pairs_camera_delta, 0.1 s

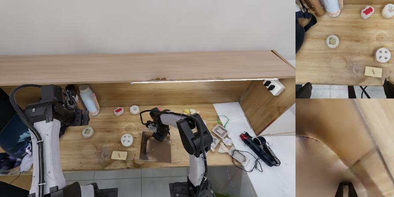R 82 264 918, 1 69 72, 61 -57 54, 5. L -323 97 651, -4 23 97, 100 -5 6, 92. Camera 864, 0 -69 -72

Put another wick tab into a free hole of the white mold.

R: position x=+0 y=-2 z=-2 grip=-5 | L: position x=+0 y=+0 z=+0
